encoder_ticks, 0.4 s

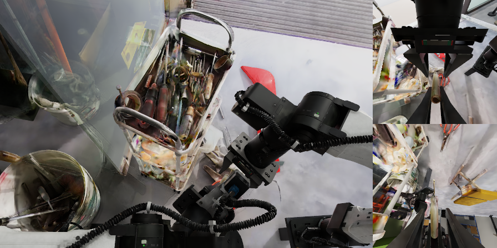R joints 52 85 74 -67 -28 100, 121 -19 479, -25 45 -86, -73 -67 -13, 39. L joints -93 62 50 -37 -40 -28, 90 13 501, 61 -54 -58, -72 -68 -13, 15. Camera 0 106 1044, 41 -6 -91, -6 -100 4
2635,3010,2895,1284,1727,3190,39,985,2753,2612,1627,1596,1731,15

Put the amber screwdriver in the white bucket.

2606,3115,3205,1084,1935,3032,20,1015,2557,2582,1419,1737,1602,0
